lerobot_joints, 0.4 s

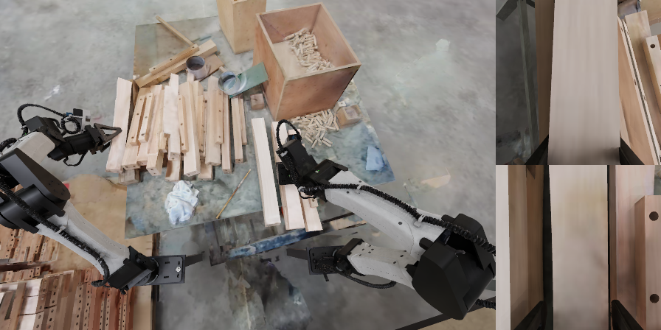R joints 35 84 49 -32 13 29, 287 -149 74, 44 4 -90, 4 -100 -2, 56. L joints 35 131 94 -41 57 8, 457 450 58, 58 -63 -52, 5 -61 79, 48. Camera 57 12 735, 36 -4 -93, -5 -100 2
{"right_j1.pos": 34.7, "right_j2.pos": 84.4, "right_j3.pos": 49.2, "right_j4.pos": -31.8, "right_j5.pos": 12.8, "right_j6.pos": 29.4, "right_grip.pos": 59, "left_j1.pos": 35.4, "left_j2.pos": 131.5, "left_j3.pos": 94.3, "left_j4.pos": -40.8, "left_j5.pos": 57.5, "left_j6.pos": 8.0, "left_grip.pos": 52}

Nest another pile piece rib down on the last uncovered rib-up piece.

{"right_j1.pos": 31.3, "right_j2.pos": 79.6, "right_j3.pos": 59.1, "right_j4.pos": -46.1, "right_j5.pos": 9.1, "right_j6.pos": 27.0, "right_grip.pos": 59, "left_j1.pos": 35.1, "left_j2.pos": 128.0, "left_j3.pos": 95.2, "left_j4.pos": -46.6, "left_j5.pos": 58.0, "left_j6.pos": 7.3, "left_grip.pos": 6}
